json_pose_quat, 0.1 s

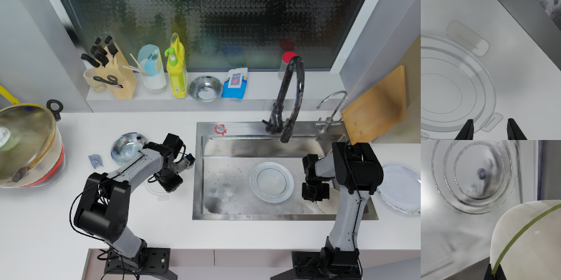R 274 -376 88, -7 -36 -93, -17 -92 36, 3. L 253 221 260, 0 -1 -100, -73 -69 1, 34. Camera -104 49 1167, 52 3 -85, 3 -100 -2
{"right": {"position": [0.274, -0.376, 0.088], "rotation": [0.184, 0.978, -0.092, -0.020], "gripper": 0.003}, "left": {"position": [0.253, 0.221, 0.260], "rotation": [0.003, 0.918, -0.397, -0.001], "gripper": 0.034}}

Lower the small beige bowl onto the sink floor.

{"right": {"position": [0.266, -0.374, 0.073], "rotation": [0.168, 0.982, -0.083, -0.024], "gripper": 0.000}, "left": {"rotation": [0.004, 0.918, -0.396, 0.000]}}
